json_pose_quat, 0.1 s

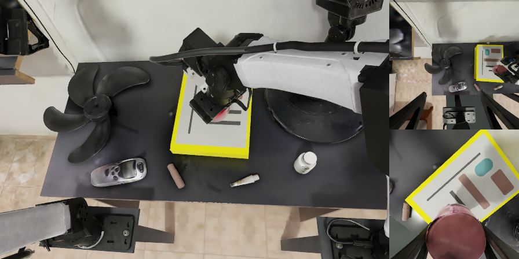R 308 34 146, 23 18 -96, 71 -71 4, 74. L 273 346 423, 50 -2 -86, -2 -100 1, 92. Camera -13 -2 715, 40 13 -91, 6 -99 -12
{"right": {"position": [0.308, 0.034, 0.146], "rotation": [0.037, -0.912, -0.382, -0.143], "gripper": 0.074}, "left": {"position": [0.273, 0.346, 0.423], "rotation": [0.006, 0.965, -0.008, 0.261], "gripper": 0.092}}

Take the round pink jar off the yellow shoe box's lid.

{"right": {"position": [0.270, 0.038, 0.151], "rotation": [0.041, -0.916, -0.371, -0.145], "gripper": 0.071}}
